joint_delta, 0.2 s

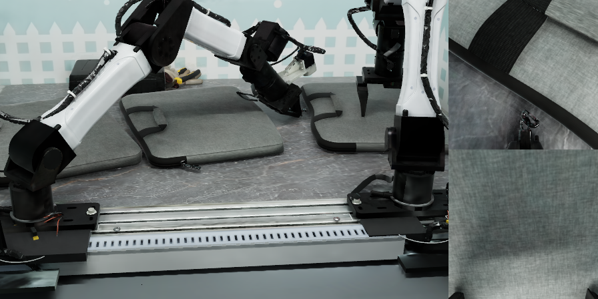R joints -11 108 74 -52 0 0, 351 -370 43, 7 -2 -100, -19 -98 0, 78. L joints -48 151 124 -18 7 12, 440 -194 15, 39 -59 -71, -87 -49 -7, 8. Camera -865 74 502, 91 -7 -40, -8 -100 0

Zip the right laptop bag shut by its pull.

R500528477505489497499 L480470434453539509492
